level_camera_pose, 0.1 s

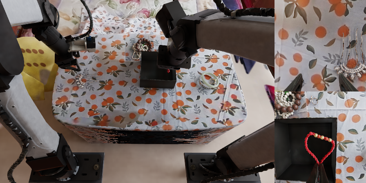R 110 479 356, -3 95 32, 99 6 -9, 4. L -232 525 406, 24 97 9, 19 5 -98, 63. Camera 565, 0 88 47, 100 0 0
R528620339497595532599506491004 L442631351524597509519505402063

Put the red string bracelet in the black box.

R527620339497595532599506492000 L442631351524597510519505402063
